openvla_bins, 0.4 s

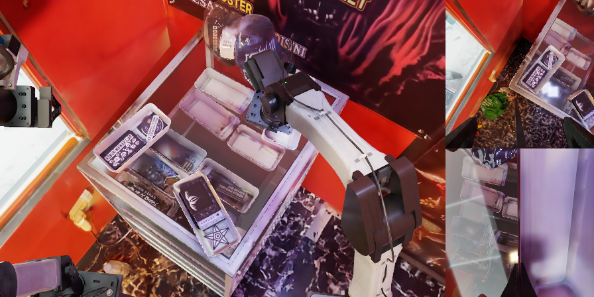R 106 -68 921, 0 8 100, 94 34 -3, 2. L -345 -72 721, 10 -5 99, 99 3 -10, 92. Camera 938, 0 -41 -91

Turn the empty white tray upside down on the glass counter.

107 135 106 136 78 138 0 168 126 149 117 180 112 255
